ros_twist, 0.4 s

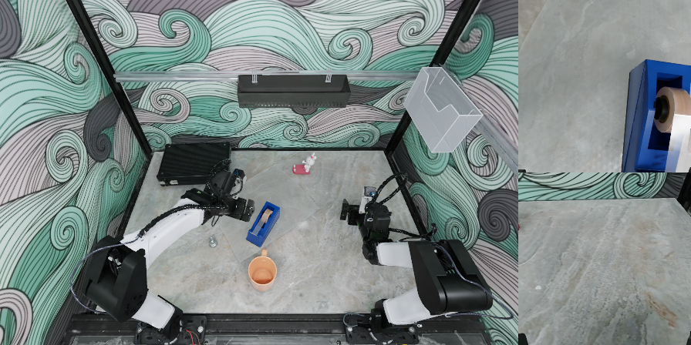R 377 -316 98, 92 -13 -37, -12 -99 5, 96. L 339 112 146, 47 -32 -82, -40 -91 12, 96. Camera -128 36 876, 64 1 -76, 0 -100 -1

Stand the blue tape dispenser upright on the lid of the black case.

right_twist: {linear: {x: 0.000, y: 0.000, z: 0.000}, angular: {x: 0.00, y: 0.00, z: 0.00}}
right_gripper: {position: 0.096}
left_twist: {linear: {x: -0.017, y: -0.082, z: -0.024}, angular: {x: 0.03, y: 0.18, z: -0.22}}
left_gripper: {position: 0.096}
